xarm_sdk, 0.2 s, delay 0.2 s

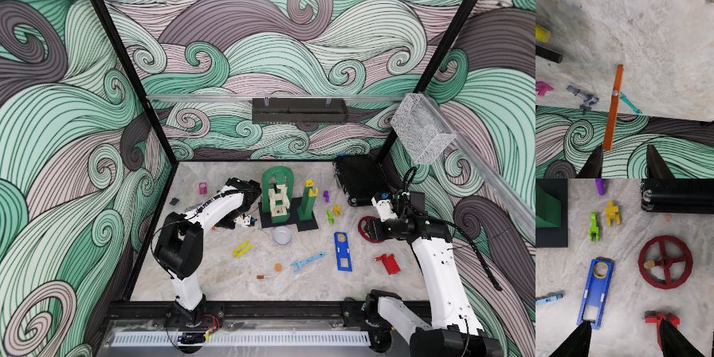R 236 -321 190, 47 6 -88, 13 -99 0, 60. L 297 244 136, 14 57 -81, -99 8 -12, 37. Camera -126 57 887, 64 0 -76, 0 -100 0
right.set_servo_cartesian([235.9, -320.8, 190.2, 179.8, -28.5, 7.8])
right.set_gripper_position(550)
left.set_servo_cartesian([297.0, 243.5, 135.6, -171.7, 35.2, -89.7])
left.set_gripper_position(341)

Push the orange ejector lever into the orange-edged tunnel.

right.set_servo_cartesian([235.7, -320.6, 190.1, 179.7, -28.5, 7.8])
left.set_servo_cartesian([317.7, 257.7, 152.3, -175.1, 21.1, -90.3])
left.set_gripper_position(350)
